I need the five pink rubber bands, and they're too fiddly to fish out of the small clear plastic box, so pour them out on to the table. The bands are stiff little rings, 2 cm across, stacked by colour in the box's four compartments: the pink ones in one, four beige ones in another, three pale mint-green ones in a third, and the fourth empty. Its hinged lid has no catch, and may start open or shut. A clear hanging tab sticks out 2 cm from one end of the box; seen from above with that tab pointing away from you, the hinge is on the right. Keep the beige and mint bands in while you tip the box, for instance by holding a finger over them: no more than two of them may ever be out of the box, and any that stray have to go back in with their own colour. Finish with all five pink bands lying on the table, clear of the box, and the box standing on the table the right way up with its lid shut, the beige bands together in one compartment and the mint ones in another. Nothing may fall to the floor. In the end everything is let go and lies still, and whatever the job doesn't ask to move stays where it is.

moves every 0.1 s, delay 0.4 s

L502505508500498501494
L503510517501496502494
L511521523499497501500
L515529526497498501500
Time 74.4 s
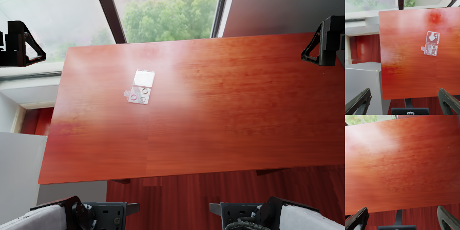C566 R566568305501590544600501496093 L427566306502589545600498500093

L518532526495499501500
L511521520
L511520519498498501500
L513523519497499501500
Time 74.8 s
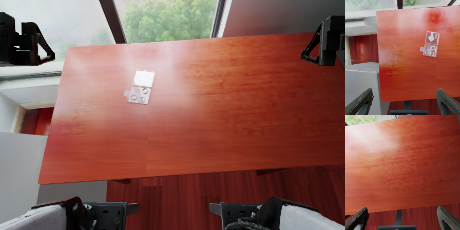C566 R566568305501590544600501496093 L431570309502590543600499499088

L518530521495500501500
L515526518496500500500
L514527518496499500500
L515526518496500501500
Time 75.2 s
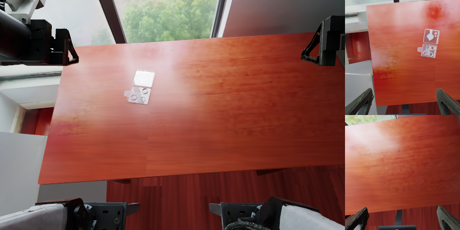C566 R566568305501590544600501496093 L436579314502593538600499497088

L519531521494501501500
L514526516495500501500
L514527515495500501500
L515526516495500501500
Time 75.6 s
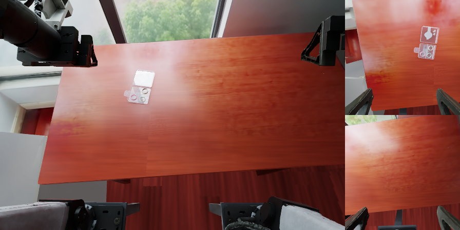C566 R566568305501590544600501496093 L442587319503595532600498495088

L520533518493501502500
L514526515494500502500
L514522517496500501500
L515519519497500501500
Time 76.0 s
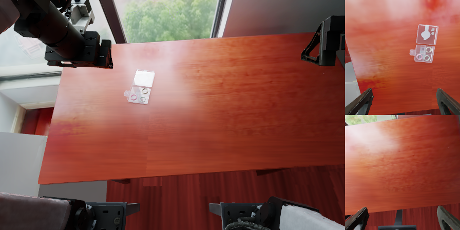C566 R566568305501590544600501496093 L447595324504597526600498493088

L519524522496500501500
L523532522493501502500
L522535520491501502500
L521532519492501502500
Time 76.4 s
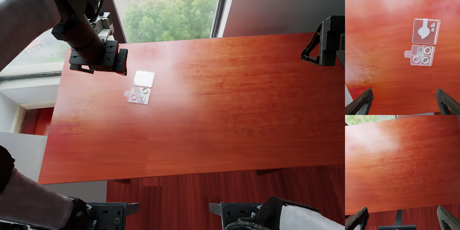C566 R566568305501590544600501496093 L453607327503599515599499490088

L513519512495500502500
L511516509495500501500
L510513509496500501500
L511515511496500501500
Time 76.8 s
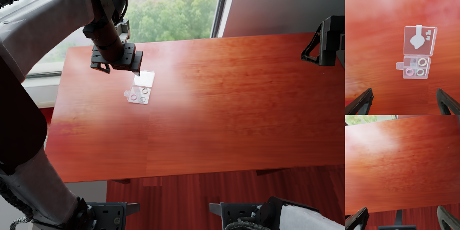C566 R566568305501590544600501496093 L460616333502600509599499487088

L510517507495500501500
L509515505495500501500
L507510504496500501500
L505507502497500501500
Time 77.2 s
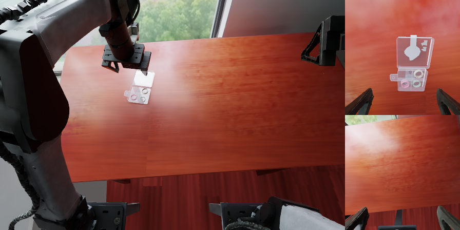C566 R566568305501590544600501496093 L464623339502600505599499485088

L504506500497500501500
L504507500496500501500
L505508501496500501500
L505510501496500501500
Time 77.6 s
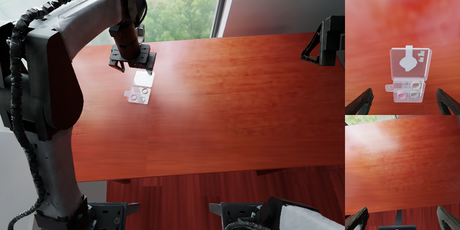C566 R566568305501590544600501496093 L467628343501600503599499484088

L504508498496500501500
L503505497497499501500
L502503497497499501500
L501502497497499501500
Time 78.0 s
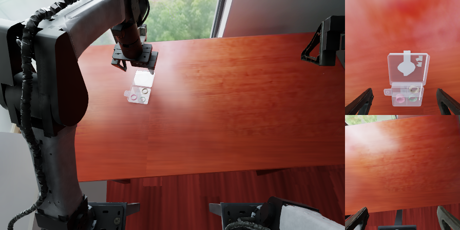C566 R566568305501590544600501496093 L468629344501600503599499484088

L501502497
L501503496497499501500
L500504495
L500503496
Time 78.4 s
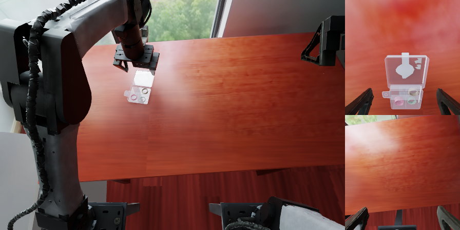C566 R566568305501590544600501496093 L469630344501600502599499483088

L500501498
hold
hold
hold
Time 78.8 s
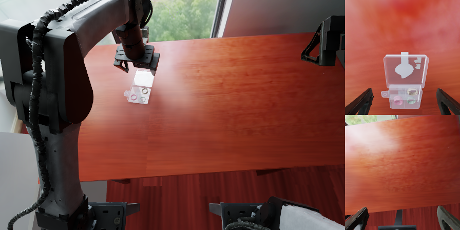C566 R566568305501590544600501496093 L469630344501600500599499484088

hold
L502503505502500499500
L503508509504500499500
L503513506504501499500
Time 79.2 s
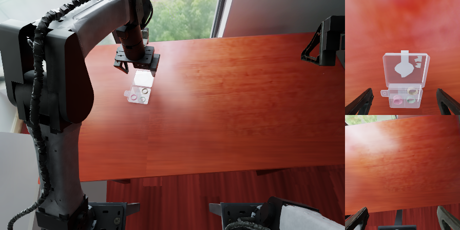C566 R566568305501590544600501496093 L469631343500600499599499484088

L502517502502501499500
L501518497
L501515498
L501513498500500500500
L500512497
L500512496499500500500
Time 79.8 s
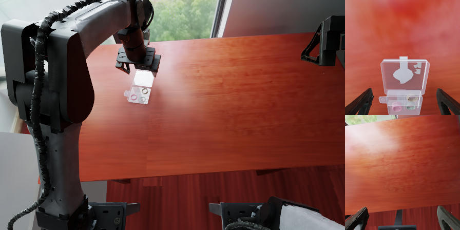C566 R566568305501590544600501496093 L470634344501600501599499484088

L499514494498501501500
L499512495
L499510496
L499508496
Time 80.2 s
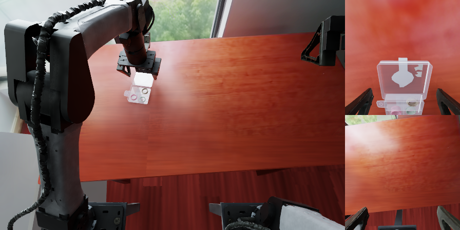C566 R566568305501590544600501496093 L470636344501600501599499484088

L499507497
L499507497
L499506497
L499505497
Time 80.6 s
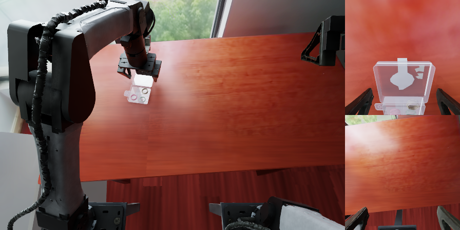C566 R566568305501590544600501496093 L470638343501600500599499484088

L499503499
hold
hold
hold
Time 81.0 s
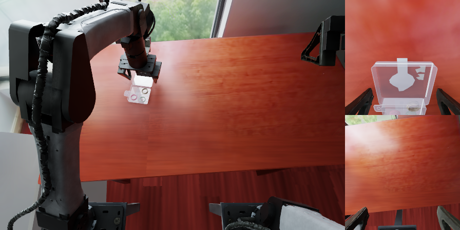C566 R566568305501590544600501496093 L470639342500600499599499484088

hold
hold
R500500500500500500495 L499499500500500500495
R500500500500500500495 L499499500500500500495
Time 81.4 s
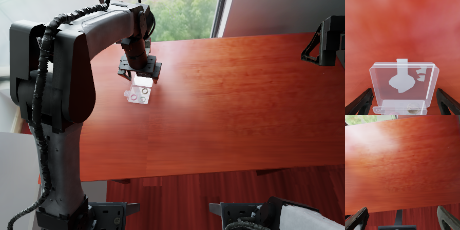C566 R566568305501590544600501496093 L470639342500600499599500484088

R500500500500500500492 L499499500500500500492
R500500500500500500492 L500500500500500500492
R500500500500500500492 L500499500500500500492
R500500500500500500492 L500499500500500500492
R500500500500500500492 L500499500500500500492
R500500500500500500492 L500500500500500500492
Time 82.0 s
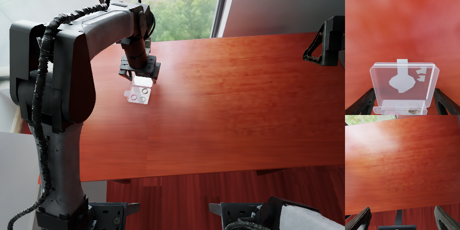C566 R566568305501590544600501496084 L470639342500600499599500484080

R500500500500500500492 L500500501500500500492
R500500500500500500492 L500499501500500500492
R500500500500500500492 L500499501500500500495
R500500500500500500492 L500499501500500500495
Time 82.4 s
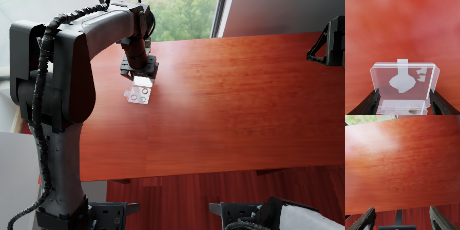C566 R566568305501590544600501496074 L470639342500600499599500484069

R500500500500500500492 L500499501500500500506
R500500500500500500492
R500500500500500500492
R500500500500500500492
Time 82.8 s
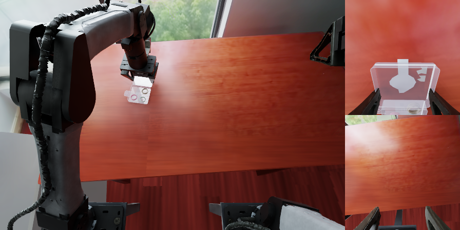C566 R566568305501590544600501496060 L470639342500600499599500484068

R500500500500500500494
hold
hold
hold
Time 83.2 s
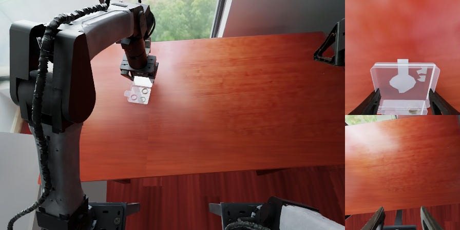C566 R566568305501590544600501496050 L470639342500600499599500484068

hold
R495503500501499503500 L500496500
R490507500501497506500 L500492500
R479513500503495513500 L501484499500499499500
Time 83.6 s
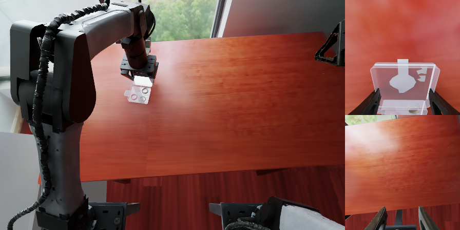C566 R566568305501590544600501496044 L470639343500600499599500484068

R470514502506492519500 L501478498500498499500
R463514503508490524500 L503477492499492499500
R460512506510490526500 L506476488498486498500
R459512507511489527500 L509478482497479497500
R458511508512489528500 L513476480498474496500
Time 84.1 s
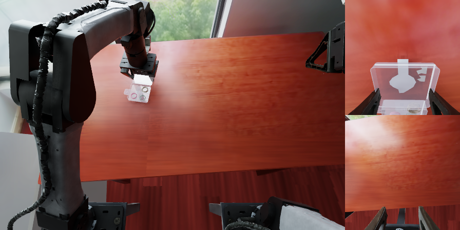C566 R563573304494591541600507499044 L470637343500600499599500484068

R458509508512489528500 L515474479498471495500
R458507509513489528500 L515474477498470495500
R457506509513489529500 L514477475497469495500
R457505508512490529500 L514480474496468495500
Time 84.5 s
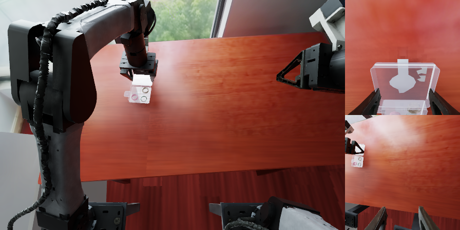C566 R552582303469586541595531507044 L470635340499600495600500495068

R457504508512490530500 L514480473496468494500
R457503508513489530500 L515480474496468494500
R458502507513489530500 L515479475496468494500
R459500507513489529500 L516479477497468495500
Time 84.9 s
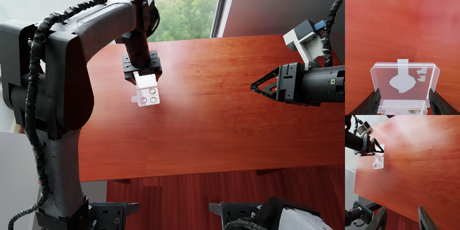C566 R542591303445573541583554516044 L474631335503600493598498520068

R462498508513490528500 L515480476497468495500
R465497509512490527500 L515481476497468495500
R470498511511492521500 L514482479497469494500
R475496512510494516500 L513483483498472494500
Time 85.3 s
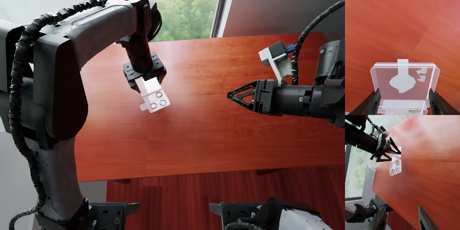C566 R530599303425554538564573524044 L478629328508599489588498547068

R479492512510495511500 L512485485498476495500
R486489510509497508500 L509487489499482496500
R489491508508498506500 L509487489499484496500
R491494506506498504500 L508487489500485496500
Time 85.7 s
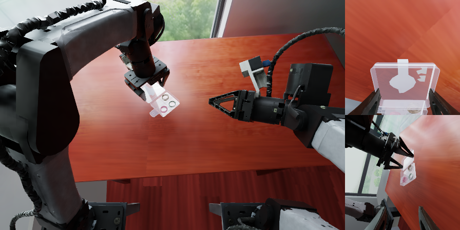C566 R521605303413536535547583530044 L481626322512599488575499567068

R490498505504498503500 L508487488500485496500
R491499504504498503500 L508486488500486496500
R492500504503499502500 L508487489500487496500
R495500504503499501500 L507488489500487496500
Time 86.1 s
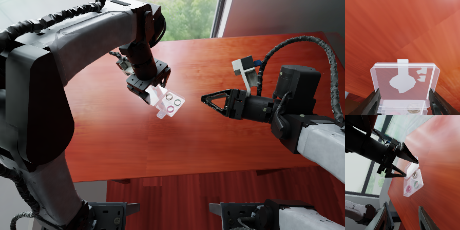C566 R516606306410527535540585535044 L484625319516598488560500580068

R496498504503500501500 L507488488499487496500
R498497503503500501500 L506489490500490496500
R498497502 L505489493500493496500
R498497501 L504490494501495497500
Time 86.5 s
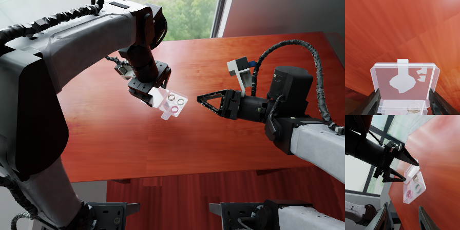C566 R513607306409525533537585537044 L485623317518598489551500586068

R498498501 L503491495501496497500
L503491495501497497500
L503491494501497497500
L502492495501498497500
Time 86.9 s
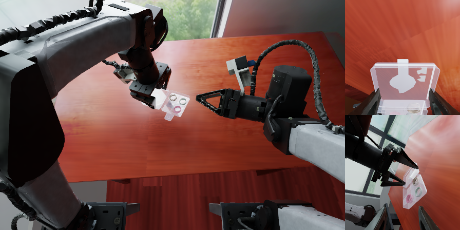C566 R513607307409524534537585538044 L486623315520598490544500590068

L502495497
L501498499
hold
L500502499
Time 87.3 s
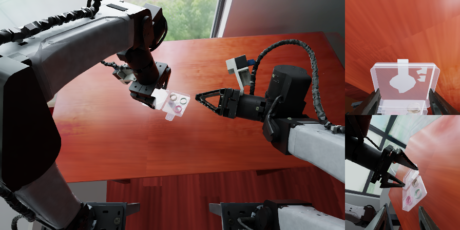C566 R513606307409524534536585539044 L487621314521597491542499591068

L500502500
hold
hold
hold
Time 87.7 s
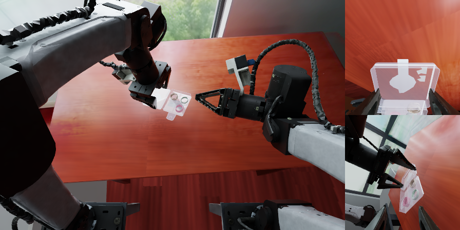C566 R513606307409523534536585539044 L487620314523597492541498591068

R500500501495501502500
R500499503491503505500
R499503503485505508500
R498505503481505509500
R498507504479506510500
R498506505478506511500
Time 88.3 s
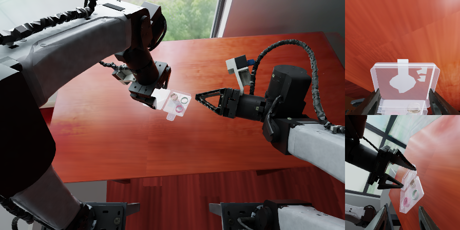C566 R513606307409523534536586537044 L487620314523597492541498591068

R498506507480508510500
R498505510483509509500
R492504514488508507500
R486504516492507506500
